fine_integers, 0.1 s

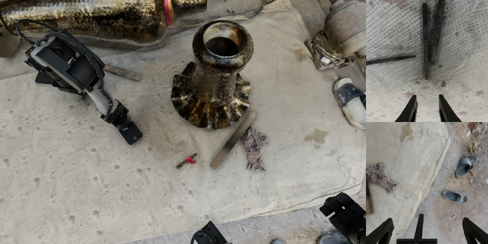R 282 -360 306, 44 -1 -90, 1 -100 1, 92. L -78 535 58, -1 0 -100, 61 -79 0, 30. Camera 2 -93 841, 23 28 -93, 78 -62 0
28194,-36046,30583,30527,184,7047,9206,-7791,53472,5786,29699,10181,-98,3016

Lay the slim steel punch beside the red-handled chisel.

28188,-36039,30573,30535,163,7061,9304,-7849,53756,4632,29803,10340,-77,3122
